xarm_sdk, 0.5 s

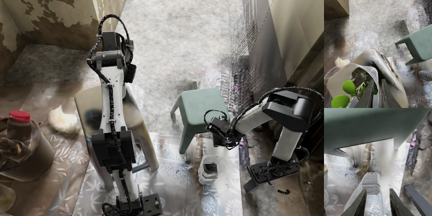R 207 -163 256, 26 -9 -96, -28 -96 1, 39. L 438 216 613, 53 -20 -83, -50 -86 -11, 14. Camera -163 238 1264, 53 -15 -84, -27 -96 0
right.set_servo_cartesian([206.6, -163.5, 255.9, 179.2, -16.2, -16.0])
right.set_gripper_position(356)
left.set_servo_cartesian([437.9, 215.6, 612.7, -172.2, -33.3, -34.4])
left.set_gripper_position(128)

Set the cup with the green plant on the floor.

right.set_gripper_position(359)
left.set_servo_cartesian([438.7, 216.3, 612.7, -172.1, -33.1, -34.3])
left.set_gripper_position(5)
